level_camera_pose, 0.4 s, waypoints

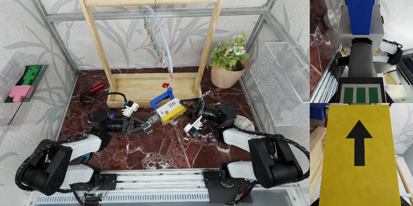R 102 635 416, -94 -7 33, -1 -98 -22, 73. L -59 658 326, 100 0 -5, -1 -98 -22, 44. Camera 867, -2 83 56, 100 3 0
R525659354406493533499402478073 L485665332600500495499402478044

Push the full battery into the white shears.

R525658354406493534499402479031 L487664332600501494499402479000
